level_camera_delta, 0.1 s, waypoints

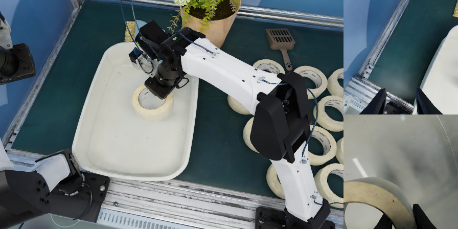R -34 626 422, -20 95 22, 62 -5 78, 26. L -356 485 379, -15 87 46, 95 0 32, 42. Camera 746, 0 88 47, 100 0 0

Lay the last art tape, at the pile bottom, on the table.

R529479495499492502474 L501500501500500499501
